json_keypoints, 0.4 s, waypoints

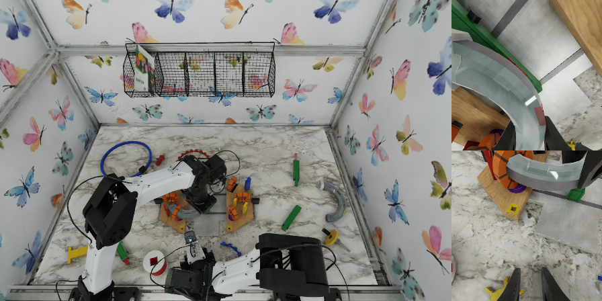R 139 40 35, 73 25 -63, 34 -94 2, 25. L 277 26 65, 1 0 -100, -69 -72 0, 29. Camera -122 -60 883, 63 0 -78, 0 -100 0
{"right": {"points": [50.7, 9.8, 111.0, 131.2, 61.6, 35.1, 146.6, 19.1, 35.9]}, "left": {"points": [276.4, 26.6, 185.4, 260.2, 8.5, 65.3, 294.2, 43.9, 65.4]}}

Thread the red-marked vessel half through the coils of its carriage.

{"right": {"points": [50.8, 9.9, 111.1, 131.2, 62.1, 35.3, 146.7, 18.9, 36.0]}, "left": {"points": [271.2, 30.6, 185.1, 264.1, 23.8, 65.1, 279.4, 36.6, 65.1]}}
